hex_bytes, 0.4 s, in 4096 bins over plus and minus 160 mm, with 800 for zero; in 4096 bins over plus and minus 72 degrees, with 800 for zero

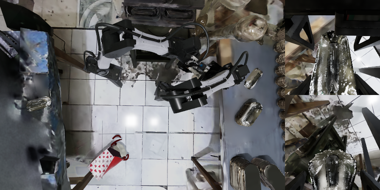R 365 773 173, -5 94 35, -56 26 -78, 91. L 307 756 209, 71 66 -26, -54 28 -79, 67. Camera 860, 3 100 6, 100 -3 0

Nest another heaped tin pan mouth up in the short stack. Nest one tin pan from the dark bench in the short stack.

80A80480C7F8805805ABF800800800800800800B5D
